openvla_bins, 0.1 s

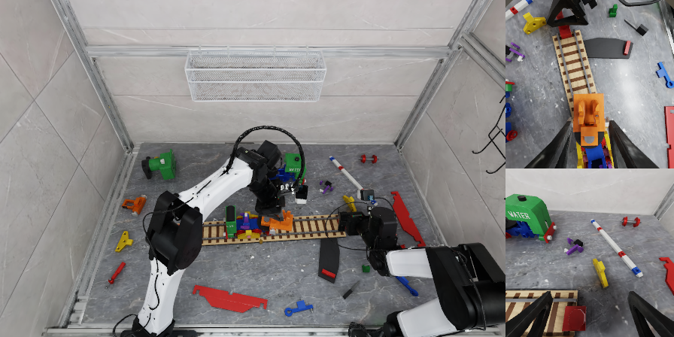R 333 137 935, -5 -40 91, 100 -7 2, 94. L 84 128 862, 49 63 60, -19 75 -63, 47. Camera 888, 1 -64 -77

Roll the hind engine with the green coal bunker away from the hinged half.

128 128 128 128 128 128 255 130 130 130 129 129 128 126
